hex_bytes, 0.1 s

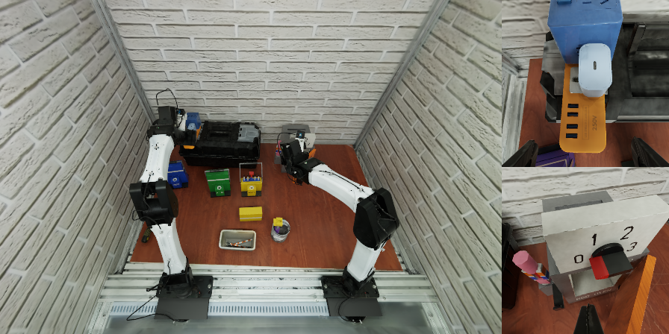R 201 663 602, 22 50 84, 97 -1 -25, 0. L -289 636 668, 3 73 68, 100 2 -6, 79. Camera 885, 1 78 62, 100 -1 0

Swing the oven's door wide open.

7AD80382B800800800FFF8008008008008008001F0
